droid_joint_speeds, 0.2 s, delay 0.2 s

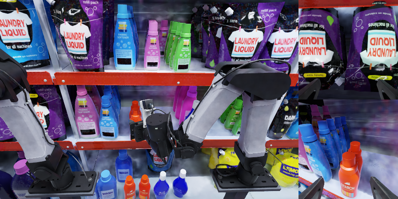R joints 87 102 36 55 62 12, 167 56 149, 91 40 -11, 40 -92 -3, 78. L joints 95 94 82 -87 56 -78, 110 588 225, 83 -1 -56, 2 100 0, 92. Camera -326 40 519, 87 -3 -49, -3 -100 1

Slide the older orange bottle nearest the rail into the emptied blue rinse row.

[0.00, 0.00, 0.01, -0.02, -0.01, 0.00, 0.15, 0.00, 0.00, 0.00, 0.00, 0.00, 0.00, 0.00]
